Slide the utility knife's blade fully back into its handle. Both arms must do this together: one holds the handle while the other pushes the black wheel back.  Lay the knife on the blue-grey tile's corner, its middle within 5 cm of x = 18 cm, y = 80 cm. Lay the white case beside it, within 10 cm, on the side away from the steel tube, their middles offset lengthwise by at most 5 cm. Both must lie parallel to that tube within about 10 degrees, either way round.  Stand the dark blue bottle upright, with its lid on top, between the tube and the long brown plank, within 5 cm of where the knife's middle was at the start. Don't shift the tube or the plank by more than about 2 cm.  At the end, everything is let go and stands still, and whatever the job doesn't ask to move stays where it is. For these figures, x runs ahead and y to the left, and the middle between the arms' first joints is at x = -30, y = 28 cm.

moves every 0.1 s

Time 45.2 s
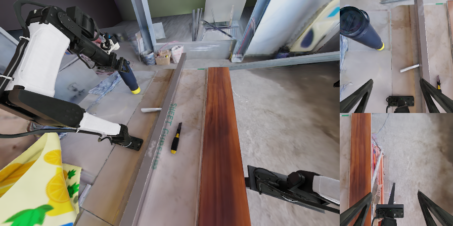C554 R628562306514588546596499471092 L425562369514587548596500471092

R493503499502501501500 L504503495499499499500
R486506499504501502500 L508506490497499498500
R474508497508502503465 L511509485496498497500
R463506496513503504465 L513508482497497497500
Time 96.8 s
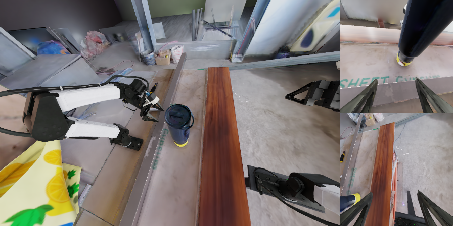C554 R600571304498576565595521478091 L474605322580548464466487407074

L478508538511487522500
L477509538511487524500
L476509539511489525500
L474511539509489526500
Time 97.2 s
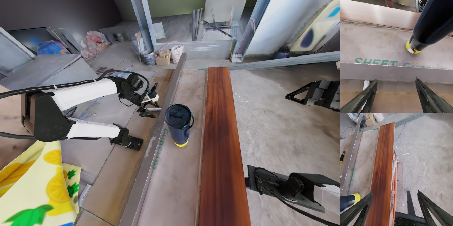C554 R600571304498576565595521478091 L466608332568570480483489402074

L472512540508490527500
L470513540507490527500
L469512541508491528500
L469511540507492528500
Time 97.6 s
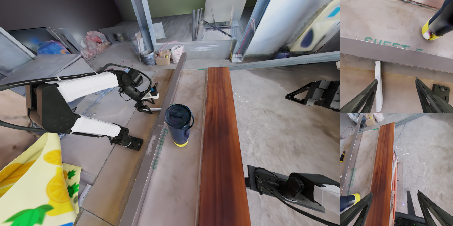C554 R600571304498576565595521478091 L459611341552585489493491401074

L477507531506495521500
L479506528506496519500
L480505526505497517500
L481504527505497516500
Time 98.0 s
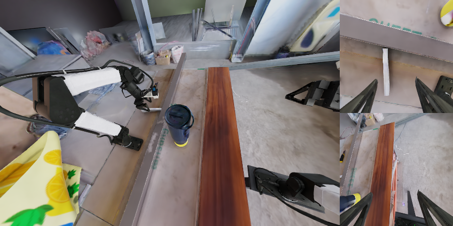C554 R600571304498576565595521478091 L452614349533594494499494400074

L483503524505497515500
L486502521504498513500
L489501519504498511500
L491501517503498509500
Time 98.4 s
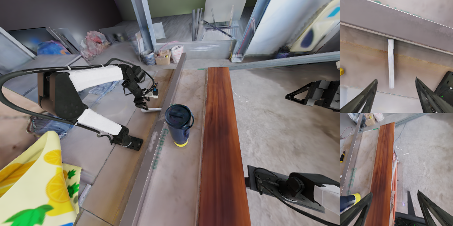C554 R600571304498576565595521478091 L448616352522597497500496400074

L492500516503498509500
L492500516503498508500
L492500516503498508500
L494499514503499507500
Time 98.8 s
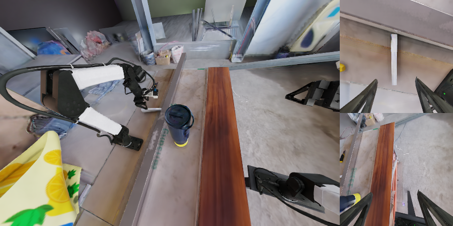C554 R600571304498576565595521478091 L446617355516599498502498400074

L496498513503499505500
L498498511502499504500
L499498510502499503500
L499497509502499502500
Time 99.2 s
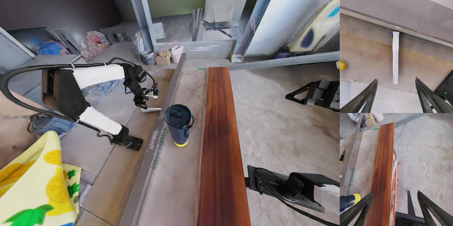C554 R600571304498576565595521478091 L445617355514599499502498400074

L500497509
L500498507
L500499504
L500500502
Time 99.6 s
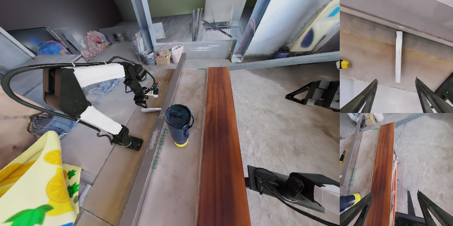C554 R600571304498576565595521478091 L445616357513599500503500400074

hold
hold
hold
L498514498
L495529496500502500500
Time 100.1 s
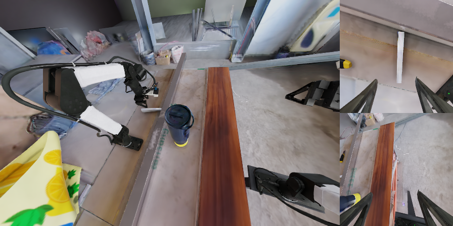C554 R600571304498576565595521478091 L445616358513599501503501400074

L492543491498502501500
L490549487496503502500
L492542488496503501500
L493535489496502501500
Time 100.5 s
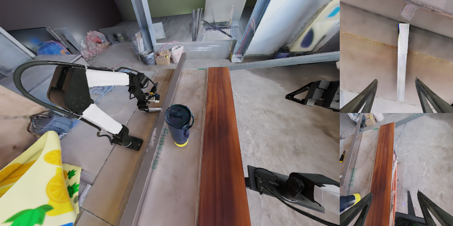C554 R600571304498576565595521478091 L444630358513599502502502400074

L495525490497502501500
L496520490497502501500
L496514491
L496510491
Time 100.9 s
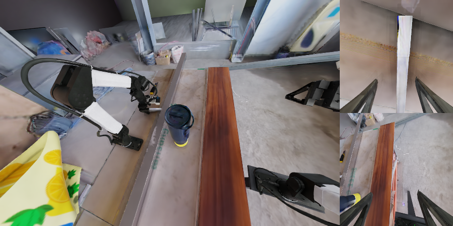C554 R600571304498576565595521478091 L444634358513599501502501400074

L496508491
L497507492
L497507492
L497506492
L497504493499501500460
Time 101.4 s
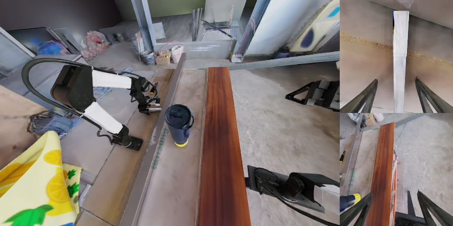C554 R600571304498576565595521478091 L443636356512599500501499400063

L498502496499501500460
L499500499500500500460
L500499500500500499465
L500499500500500499477
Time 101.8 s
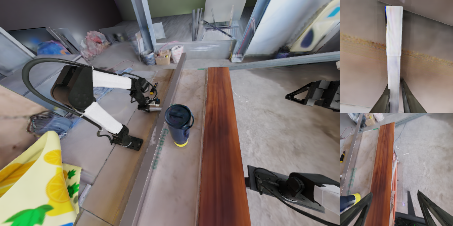C554 R600571304498576565595521478091 L443636356512599499501499400017

L500499500500500499483
L501499500500500499483
L501499500500500499483
L501489500
L501480500
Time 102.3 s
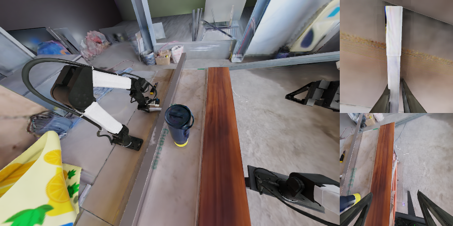C554 R600571304498576565595521478091 L443636355512599498501498400017

L502457503
L505437511505500498490
L508447517509500497490
L507469516509500497490
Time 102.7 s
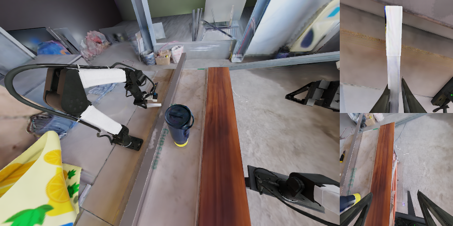C554 R600571304498576565595521478091 L442623354511599496501496400017

L504488507504500498490
L503492505
L503492505
L503492505
L503492505
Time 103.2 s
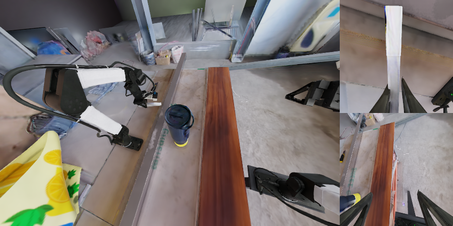C554 R600571304498576565595521478091 L443622355512599498501498400017

L503493504
L502495502
L502497501
hold
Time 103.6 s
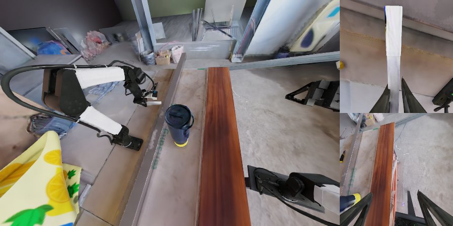C554 R600571304498576565595521478091 L443620356512599500501500400017

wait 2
L498500504500497500490
L496500507500494500490
L492501512500491501490
L489503514499488501490
L483505522498482501490
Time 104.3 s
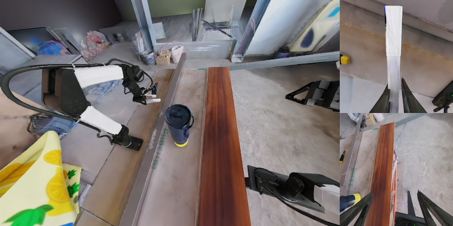C554 R600571304498576565595521478091 L441618360513599503509502400017

L478508528497477502490
L475509534496474502490
L474509536497473502490
L473510537497473502490
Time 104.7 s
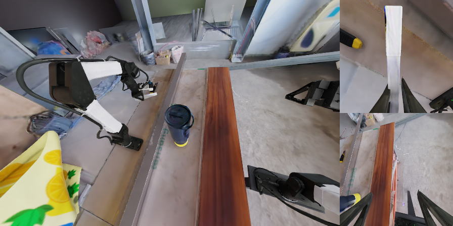C554 R600571304498576565595521478091 L434618371513599505533500406017

L473510537498473502490
L472510538498473502490
L471511537498474502490
L470511537497474503490
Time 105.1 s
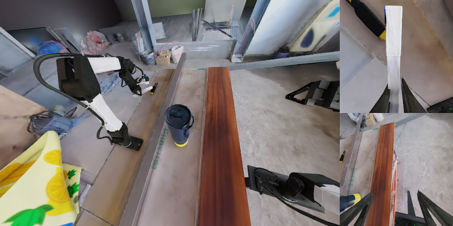C554 R600571304498576565595521478091 L427618384512599508557500418017

L470512536497475503490
L470512536496476503490
L470513534496476502490
L469514534496476502490
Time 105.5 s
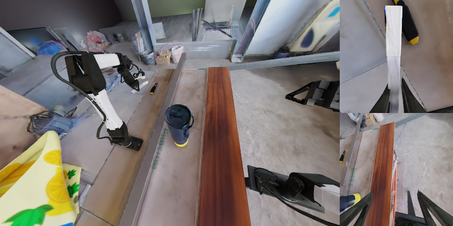C554 R600571304498576565595521478091 L420618396510599511572500431017

L469514533496476502490
L469515534496477502490
L469515534496477502490
L469516534496477502490
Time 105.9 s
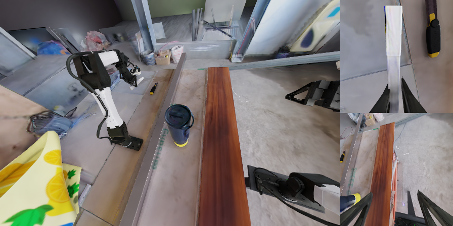C554 R600571304498576565595521478091 L411618410508599512587499451017

L468517534497478502490
L470526532497479502490
L471534529496480502490
L477535519495484502490
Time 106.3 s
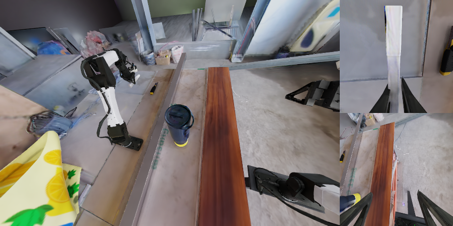C554 R600571304498576565595521478091 L404621421506599514595499468017

L483541507495489502490
L488544500496493503490
L491539497496496503490
L492536489492497502490
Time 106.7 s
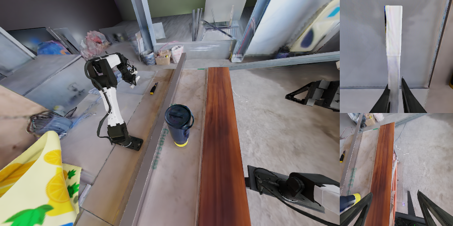C554 R600571304498576565595521478091 L402627424505599516596499473017

L492531490493497502490
L492531491494498502490
L492532491493498502490
L492530490493498502490
